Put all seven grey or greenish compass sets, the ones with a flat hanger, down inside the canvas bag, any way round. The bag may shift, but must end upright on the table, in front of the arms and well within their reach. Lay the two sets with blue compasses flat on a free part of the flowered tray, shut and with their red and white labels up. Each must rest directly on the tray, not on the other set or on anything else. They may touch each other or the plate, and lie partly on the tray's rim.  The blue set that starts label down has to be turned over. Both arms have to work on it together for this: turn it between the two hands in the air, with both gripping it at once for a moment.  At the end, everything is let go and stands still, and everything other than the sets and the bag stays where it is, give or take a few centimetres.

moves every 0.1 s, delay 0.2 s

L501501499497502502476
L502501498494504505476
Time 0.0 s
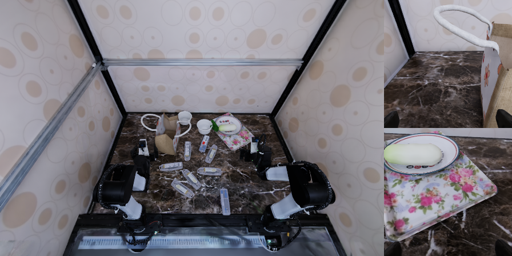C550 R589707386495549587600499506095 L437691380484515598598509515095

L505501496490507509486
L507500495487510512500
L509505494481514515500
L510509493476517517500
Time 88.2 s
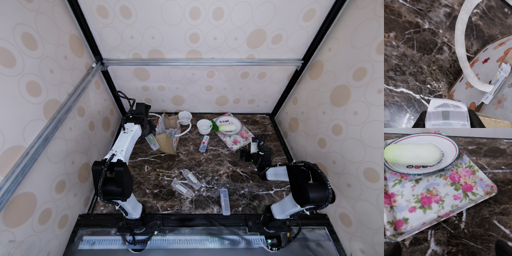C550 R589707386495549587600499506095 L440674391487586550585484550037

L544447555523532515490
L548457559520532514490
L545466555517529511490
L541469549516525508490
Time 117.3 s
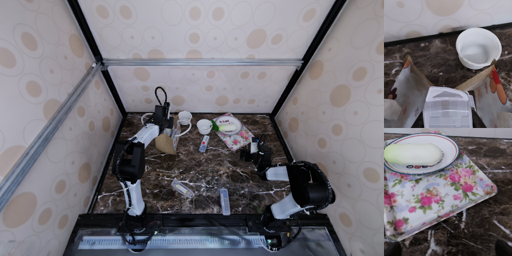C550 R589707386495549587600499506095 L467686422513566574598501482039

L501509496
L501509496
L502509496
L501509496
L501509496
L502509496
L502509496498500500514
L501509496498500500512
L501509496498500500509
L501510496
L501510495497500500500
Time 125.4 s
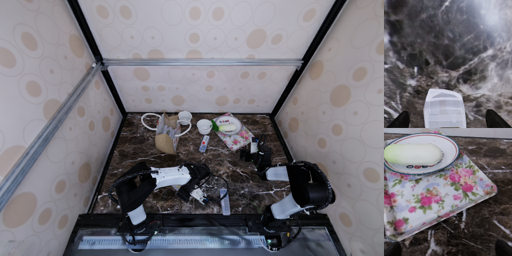C550 R589707386495549587600499506095 L500720320497600499443498418074

L504504502
L504501502
L504501502
L503501501
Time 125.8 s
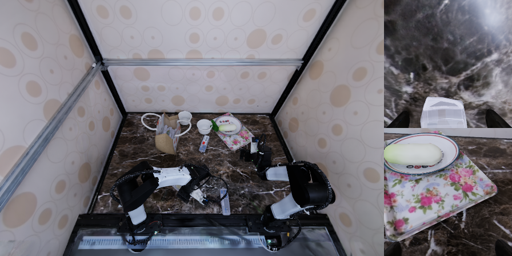C550 R589707386495549587600499506095 L500722320497600499443498418074

L503501501
L502501501
L502501501
L502501501
L502501501
L502501501
L502501500
hold
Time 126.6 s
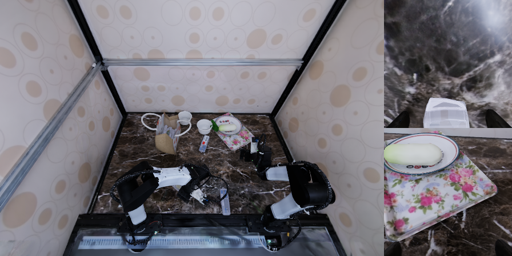C550 R589707386495549587600499506095 L500722321498600500443499418074

hold
hold
L500500500500500500460
L500500500500500500460
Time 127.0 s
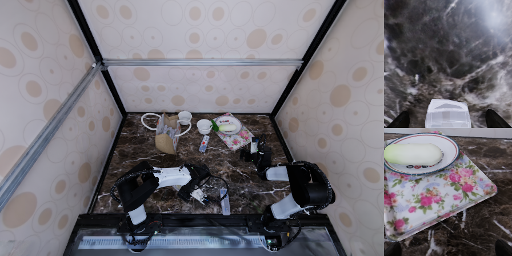C550 R589707386495549587600499506095 L501722321499600500443499418074

L500500500500500500468
L500500500500500500487
L500500499500500500488
L500500499500500500488
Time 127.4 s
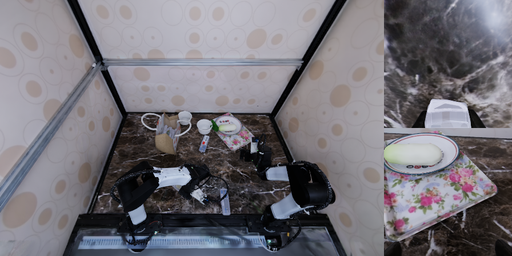C550 R589707386495549587600499506095 L501722321499600500443499418038

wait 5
L500493500
L500485500
L498470505500495498490
L497455511501491496490
L495446524504482491490
L489446534505474488490
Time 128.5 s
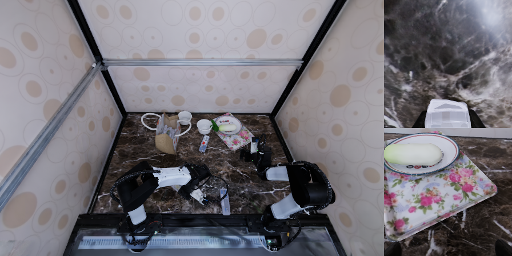C550 R589707386495549587600499506095 L500719321498600499444498417038

L482453539504469487490
L481457540504467487490
L484457542505467485490
L487455544507466484490
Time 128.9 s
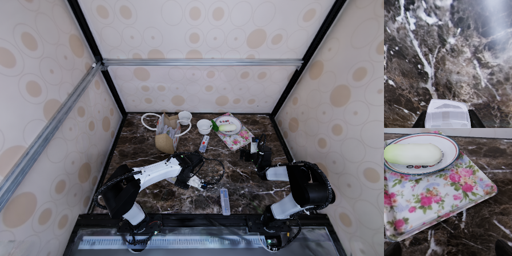C550 R589707386495549587600499506095 L496707331507600504467507406037

L487452548509466483490
L487450550510466483490
L485449553511466482490
L485448555511466482490
